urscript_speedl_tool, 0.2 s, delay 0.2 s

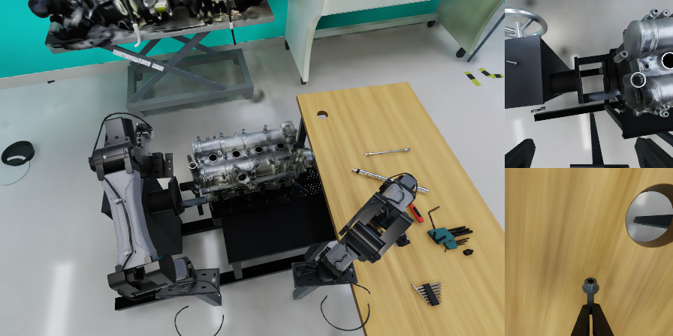R 429 937 320, 17 98 -8, -91 12 -40, 5. L -299 671 403, -2 89 45, 100 -1 7, 92. Camera 981, -2 86 51, 100 2 0

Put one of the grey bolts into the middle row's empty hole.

speedl(in_tool([-0.083, 0.112, -0.107, 0.53, -0.42, -1.09]), a=5) # right
rq_move(255) # right
speedl(in_tool([0.000, 0.000, 0.000, 0.00, 0.00, 0.00]), a=5) # left
rq_move(188) # left
